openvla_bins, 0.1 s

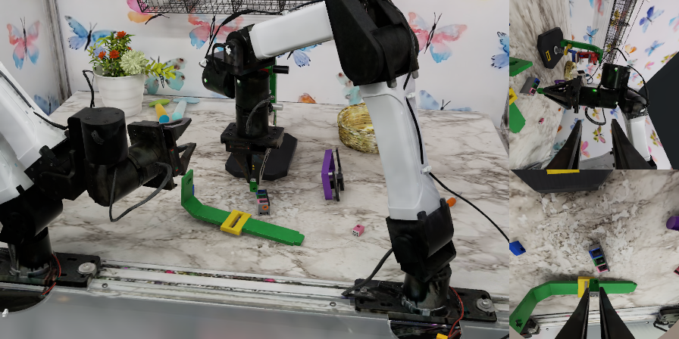R -1 11 1096, 1 88 47, 96 11 -24, 13. L -110 -54 964, 53 -41 75, -14 -91 -40, 35. Camera 617, 0 -88 -48

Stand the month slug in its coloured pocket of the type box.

129 128 130 128 119 123 0 128 128 128 128 128 128 99
